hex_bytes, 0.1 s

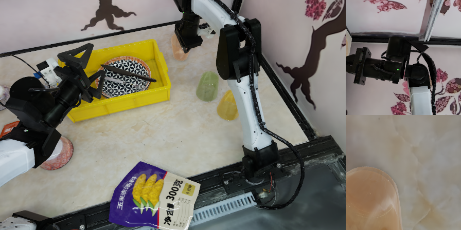R 51 630 654, -6 99 12, 38 13 -91, 4. L -200 439 407, 44 -2 90, -3 -100 -1, 91. Camera 711, 0 87 50, 100 0 0

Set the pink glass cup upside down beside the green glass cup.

80E7F06DB8A87FF7FFFEF800800800800800800024
